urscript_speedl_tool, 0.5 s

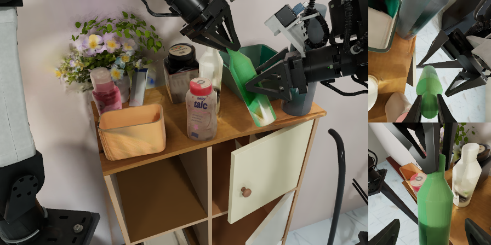R 122 280 504, -90 34 27, 34 20 92, 85. L 76 226 538, 68 72 -13, 40 -52 -75, 19. Camera 428, -4 60 80, 100 6 0

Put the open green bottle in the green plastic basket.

speedl(in_tool([-0.001, 0.000, 0.026, 0.00, 0.00, 0.00]), a=5) # right
rq_move(27) # right
speedl(in_tool([-0.001, 0.000, 0.000, 0.00, 0.00, 0.00]), a=5) # left
rq_move(255) # left
